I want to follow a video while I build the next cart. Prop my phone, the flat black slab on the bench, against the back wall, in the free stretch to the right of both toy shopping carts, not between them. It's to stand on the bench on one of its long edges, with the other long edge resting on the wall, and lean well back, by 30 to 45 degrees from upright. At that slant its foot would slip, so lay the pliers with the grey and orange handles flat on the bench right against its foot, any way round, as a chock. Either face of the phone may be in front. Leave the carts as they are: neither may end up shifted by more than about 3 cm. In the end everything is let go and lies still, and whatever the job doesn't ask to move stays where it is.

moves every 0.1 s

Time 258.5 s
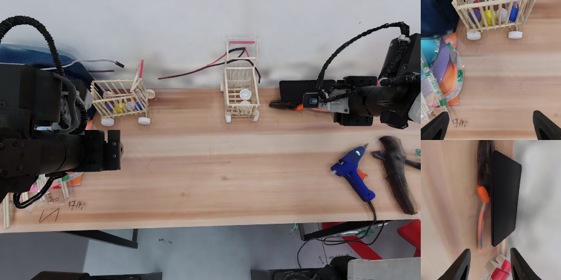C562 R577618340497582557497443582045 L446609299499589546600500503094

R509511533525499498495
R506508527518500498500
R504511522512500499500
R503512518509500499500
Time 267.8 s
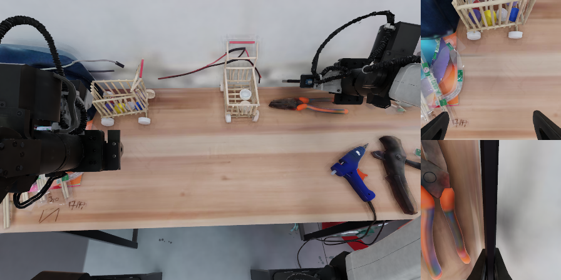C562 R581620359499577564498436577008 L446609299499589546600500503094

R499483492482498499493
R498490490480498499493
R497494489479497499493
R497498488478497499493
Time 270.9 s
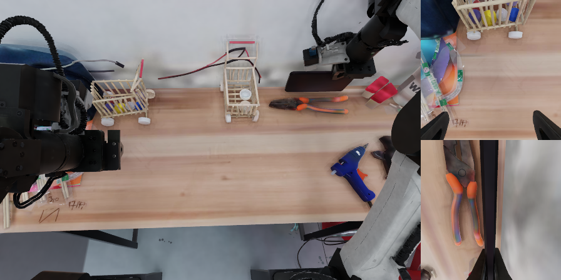C562 R581616358501598520496480598008 L446609299499589546600500503094

R500506492497499501493
R500506492497499500493
R500506492497499500493
R500505493
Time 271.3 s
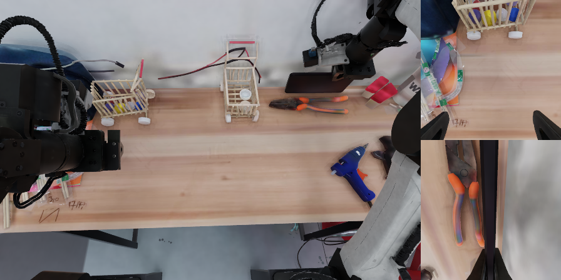C562 R581617357501598519496481598008 L446609299499589546600500503094

R500504494
R500504494
R500504494
R500504494
R500503495
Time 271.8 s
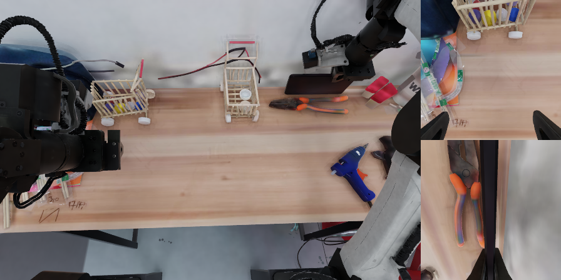C562 R581617357501598518495482598008 L446609299499589546600500503094

R500501496
R500501496
R500501496
R500500496
R500500497
R501499498
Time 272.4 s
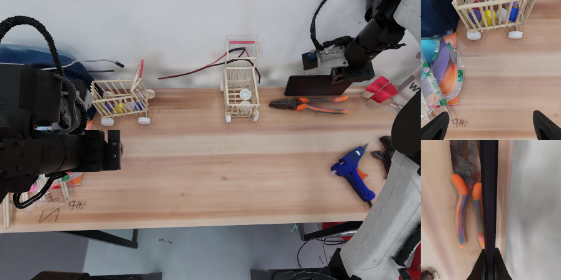C562 R581618356501599517495483598008 L446609299499589546600500503094

R501499498
R501499498
R500499498
R500499498
R501499498
R501499498
R500499498
R500499499
R500500500
R500500500500500501514
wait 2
R500499500500500501491
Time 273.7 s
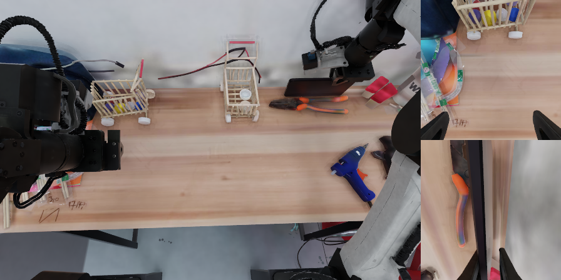C562 R581618356501599517495483598018 L446609299499589546600500503094

R500499500500500501491
R500499500500500501494
hold
hold
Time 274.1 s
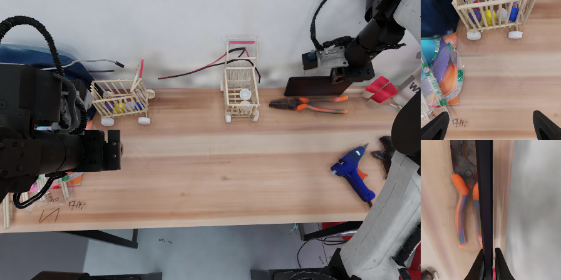C562 R581618356501599517495483598011 L446609299499589546600500503094

hold
hold
hold
hold
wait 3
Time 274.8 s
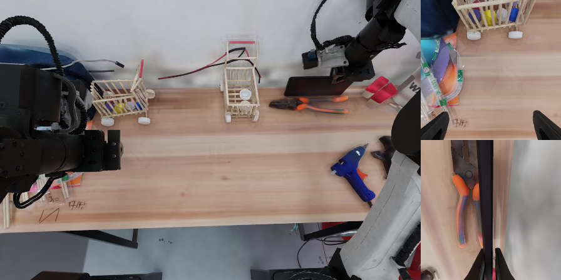C562 R580618356500599517495483598011 L446609299499589546600500503094

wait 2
R500501502
R500500503502500500500
R501501505
R501503506503500500500
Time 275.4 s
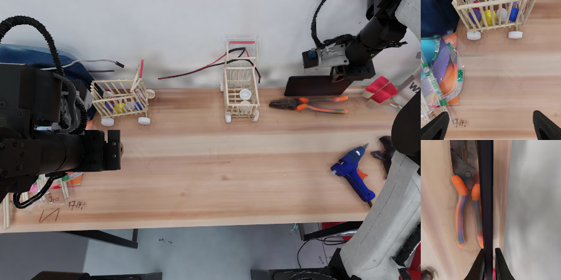C562 R580617356500598518495482598011 L446609299499589546600500503094

R501503507504500500500
R500503509505500500500
R500503508504500499500
R501504506504500499500
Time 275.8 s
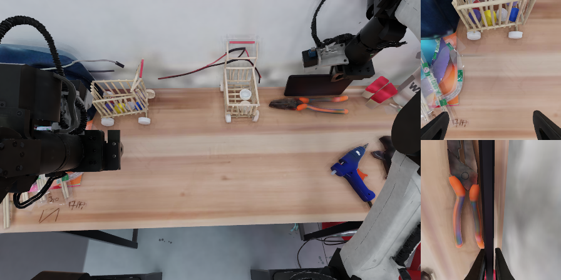C562 R580617357499598519494481598011 L446609299499589546600500503094

R501504505503500499500
R502504504
R501502504
R502502504
R501502504
R501502504
R501502504
R502502504
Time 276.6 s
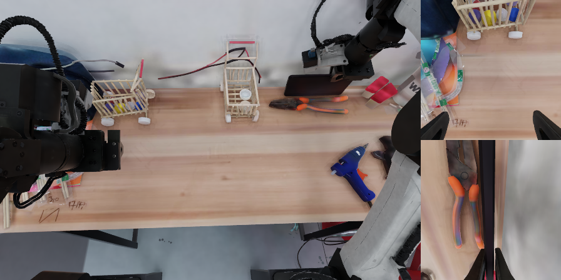C562 R580617357499598519494481598011 L446609299499589546600500503094

R502502504
R501501503
R501501503
R501501502
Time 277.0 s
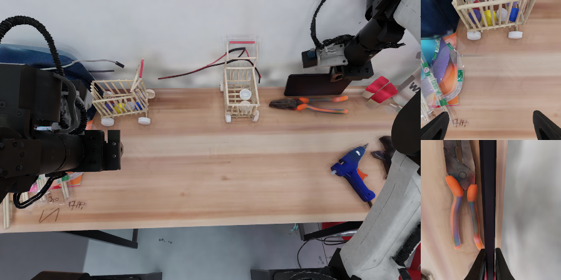C562 R580618358500598520494480598011 L446609299499589546600500503094

R501501502
R501501502
R501501502
R501501502
R501501502
hold
R501498501
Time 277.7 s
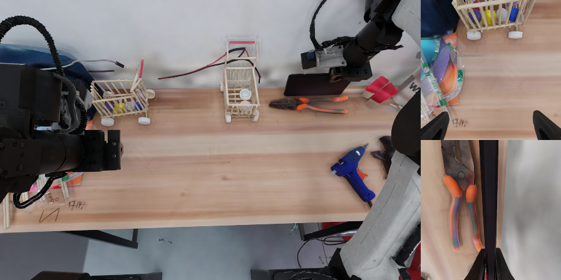C562 R580619358500598520494480598011 L446609299499589546600500503094

R501497501
R500497500
R500496500
R500496500501500500509
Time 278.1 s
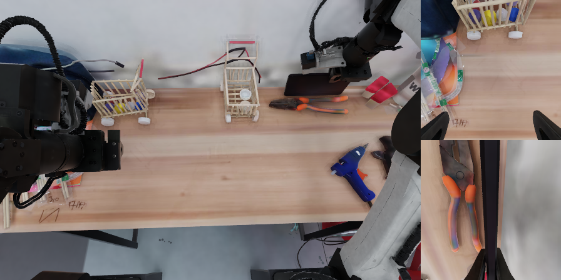C562 R580619358500598521494479598013 L446609299499589546600500503094

R501496500501500500509
R501496500501500500506
R500496499
R499496499
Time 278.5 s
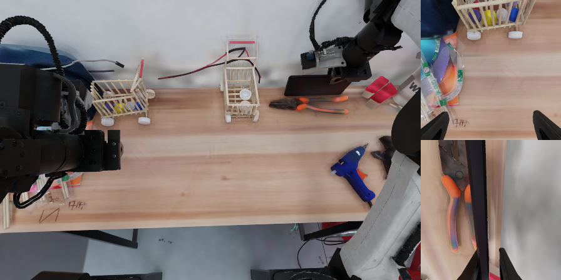C562 R580619358500598521494479598020 L446609299499589546600500503094

R499496499
R499494503502500500500
R500494507504500500500
R500494511507500500507
